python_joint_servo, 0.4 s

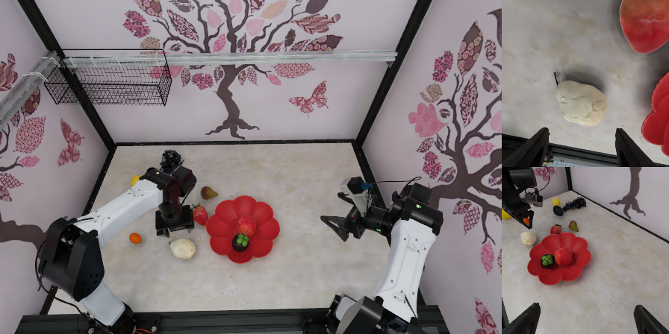R joints -35 64 65 -79 -63 -76, 236 -286 274, 58 68 -44, 75 -66 -2, 92. L joints -28 97 77 -73 1 -41, 255 167 110, -5 2 -100, 22 -97 -3, 63. Camera -126 -54 888, 64 -1 -77, -2 -100 0
right.servo_j([-0.614, 1.124, 1.139, -1.375, -1.108, -1.325])
right.gripper.move(0.092)
left.servo_j([-0.494, 1.695, 1.340, -1.269, 0.017, -0.711])
left.gripper.move(0.063)

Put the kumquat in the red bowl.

right.gripper.move(0.093)
left.servo_j([-0.055, 1.601, 1.254, -1.239, 0.009, -0.569])
left.gripper.move(0.062)
